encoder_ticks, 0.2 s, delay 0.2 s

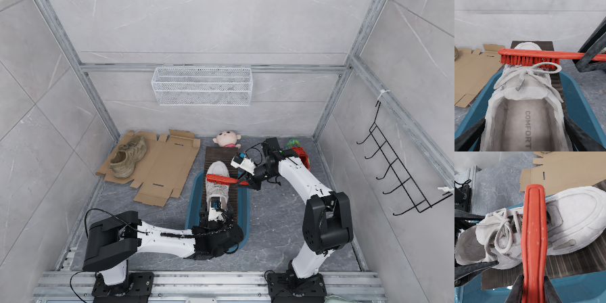R joints 13 97 77 -54 -47 -51, 317 -102 184, 2 76 -65, 94 -22 -24, 19. L joints -77 103 53 4 -71 -44, 246 -20 147, 97 1 -24, 1 -100 1, 77. Camera -129 -52 899, 65 -1 -76, 0 -100 1
2201,3150,2925,1431,1510,1473,19,1171,3221,2656,2097,1238,1547,77

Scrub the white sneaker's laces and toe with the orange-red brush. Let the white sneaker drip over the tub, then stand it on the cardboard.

2236,3006,2804,1447,1531,1504,0,1171,3221,2656,2097,1238,1547,37
